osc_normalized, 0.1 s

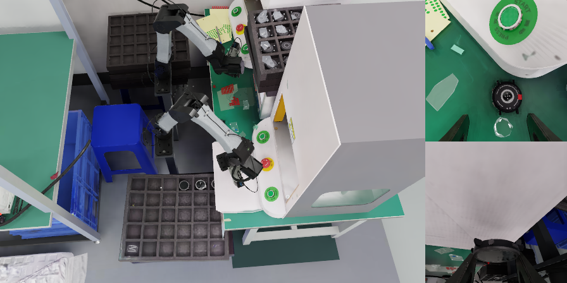R 261 -325 57, -11 33 -94, -95 -32 0, 45. L 333 163 48, 39 57 -73, 83 -56 0, 65. Camera 152 -873 1353, 4 44 -90, 100 -8 0

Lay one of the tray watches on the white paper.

[0.011, 0.000, -0.018, -0.002, -0.005, -0.014, 0.15, 0.022, -0.002, -0.003, 0.000, 0.000, 0.000, -0.43]
